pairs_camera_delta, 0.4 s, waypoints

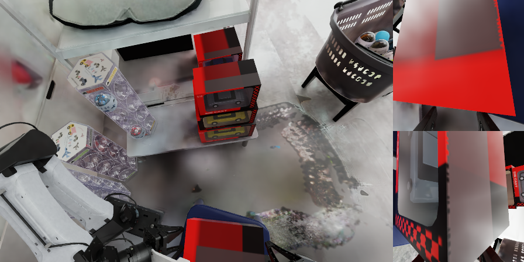R 179 303 444, -35 -35 87, -1 -93 -37, 50. L -47 293 486, 75 1 66, -3 100 2, 50. Camera 916, -13 -41 -90

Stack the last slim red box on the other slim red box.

R: position x=-37 y=-3 z=-2 rotation rx=-1.5 ry=-5.4 rz=-0.1 grip=+1 | L: position x=+27 y=+5 z=-22 rotation rx=-4.4 ry=+4.8 rz=-1.7 grip=-1
